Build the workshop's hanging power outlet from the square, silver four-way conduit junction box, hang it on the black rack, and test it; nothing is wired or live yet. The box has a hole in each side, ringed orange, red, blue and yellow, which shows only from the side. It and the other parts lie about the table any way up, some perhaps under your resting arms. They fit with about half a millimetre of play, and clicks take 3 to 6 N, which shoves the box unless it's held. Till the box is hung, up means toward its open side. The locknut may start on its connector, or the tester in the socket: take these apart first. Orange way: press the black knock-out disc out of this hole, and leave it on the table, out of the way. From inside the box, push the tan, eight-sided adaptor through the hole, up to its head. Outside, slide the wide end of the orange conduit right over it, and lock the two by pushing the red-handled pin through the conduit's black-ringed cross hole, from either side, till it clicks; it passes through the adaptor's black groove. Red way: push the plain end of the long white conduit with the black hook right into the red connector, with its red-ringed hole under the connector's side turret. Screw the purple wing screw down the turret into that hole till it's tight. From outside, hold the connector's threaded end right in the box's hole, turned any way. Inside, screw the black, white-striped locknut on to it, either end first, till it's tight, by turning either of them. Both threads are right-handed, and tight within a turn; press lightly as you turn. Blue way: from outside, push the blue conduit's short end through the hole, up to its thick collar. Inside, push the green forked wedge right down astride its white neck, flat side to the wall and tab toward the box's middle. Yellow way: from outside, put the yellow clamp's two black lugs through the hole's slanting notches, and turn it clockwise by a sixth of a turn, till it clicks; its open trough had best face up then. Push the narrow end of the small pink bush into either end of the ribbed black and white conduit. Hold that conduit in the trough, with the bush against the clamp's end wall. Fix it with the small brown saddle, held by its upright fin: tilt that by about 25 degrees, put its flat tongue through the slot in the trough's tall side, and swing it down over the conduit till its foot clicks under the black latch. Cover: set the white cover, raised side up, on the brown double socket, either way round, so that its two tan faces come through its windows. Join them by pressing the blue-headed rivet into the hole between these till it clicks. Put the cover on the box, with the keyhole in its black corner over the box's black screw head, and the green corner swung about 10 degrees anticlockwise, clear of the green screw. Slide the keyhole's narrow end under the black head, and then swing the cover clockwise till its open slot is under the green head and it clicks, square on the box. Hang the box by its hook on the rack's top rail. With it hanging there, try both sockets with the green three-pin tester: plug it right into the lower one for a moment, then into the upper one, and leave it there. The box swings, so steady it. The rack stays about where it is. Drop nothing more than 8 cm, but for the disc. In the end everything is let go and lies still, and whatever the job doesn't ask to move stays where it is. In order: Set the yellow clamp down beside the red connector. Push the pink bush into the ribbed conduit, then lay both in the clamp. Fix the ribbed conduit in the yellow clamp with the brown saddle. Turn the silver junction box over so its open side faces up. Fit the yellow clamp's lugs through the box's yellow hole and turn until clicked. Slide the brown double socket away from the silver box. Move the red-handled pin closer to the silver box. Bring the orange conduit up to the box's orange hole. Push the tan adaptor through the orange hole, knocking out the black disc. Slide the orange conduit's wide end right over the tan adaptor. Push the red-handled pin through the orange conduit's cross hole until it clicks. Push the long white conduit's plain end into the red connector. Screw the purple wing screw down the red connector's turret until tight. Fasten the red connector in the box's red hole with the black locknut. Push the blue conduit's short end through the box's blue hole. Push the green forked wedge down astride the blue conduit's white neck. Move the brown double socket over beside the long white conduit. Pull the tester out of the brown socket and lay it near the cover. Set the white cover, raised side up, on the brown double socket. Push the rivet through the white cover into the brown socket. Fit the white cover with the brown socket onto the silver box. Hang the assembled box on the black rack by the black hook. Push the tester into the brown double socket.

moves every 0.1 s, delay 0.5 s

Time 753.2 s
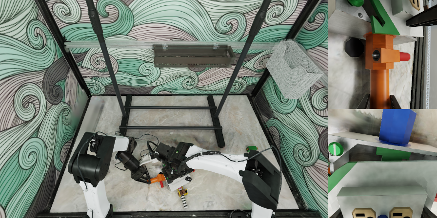C551 R519699309502600504590497544075 L487707304565560454519429432021

R503501500
R503501500
R503501500
R503501499
R503501499
R503501499
R503501499
R502501500
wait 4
R501502499
R501505498499499499490
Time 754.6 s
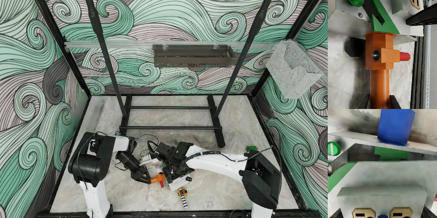C551 R519699309502600503590497544075 L487707304565560454519429432021

R499504499
R496504500500499500490 L500500499
R493503501
R491503503501500501490 L500500499
R488503504501500502490 L501500498
R485502505502500503490
R483502507503500504490 L501499498
R480502509503500505490 L501499498
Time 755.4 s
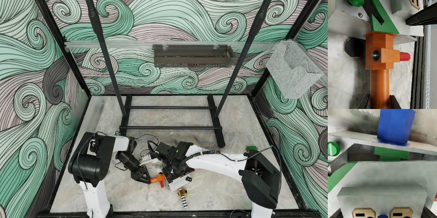C551 R519699309502600503590497543075 L487707304565560454519429432021

R481502508504500506490 L501499498
R482502508504500506490 L501499497
R483502507504500506490 L501499497
R485502506503500505490 L500499498
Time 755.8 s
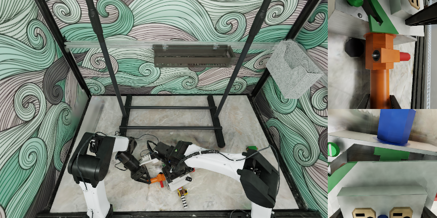C551 R519699309503600502590496543075 L487707304565561455519429432021

R488502505503500504490 L500499499
R491502504502501503490 L499500500
R494501503502501502490 L499500500499499500490
R493501503
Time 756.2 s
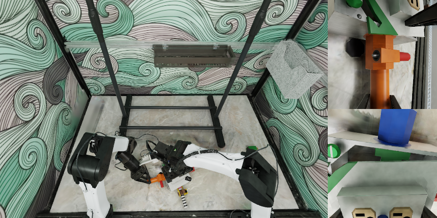C551 R519699309504600502590496543075 L487707304565561455519430431021

R493501503
R493501503
R493501503
R493501503
R493501503
R493501503
R494501503
R494502502
R495503501501500501490
R495504500
R496504500
R496505499500500501490
R497506498
R497506498
R497506498
R497506498
R497506498
R497506498
R497506498
R497506498
R497506498
R497506498
R497506498
R498505497499499500490
R499505495
R500504494497499500490
R501503493497499500490
R501502492496499500490
R502502490495499500490
R502502490495499500490
R503502491495499500490
R503502491496499500490
R503502491496499500490
R503502491496498500490
R503502491496498500490
R503502491496498500490
R503502491496499500490
R503502491496498500490
R503502491496498500490
R503501493496499501490
R502501495497499502490
R502501496498499503490
R501501496499499504490
R500501497499499504490
R500500498500499505490
R500500498500499504490
R499501497499499504490
R499501497499499503490
R499501497499499503490
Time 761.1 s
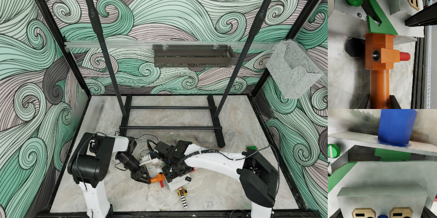C551 R519700309502600501590498543076 L487707304565561455519429432021

R499501497499499503490
R499501497499499503490
R499501497499499503490
R499501497499499503490
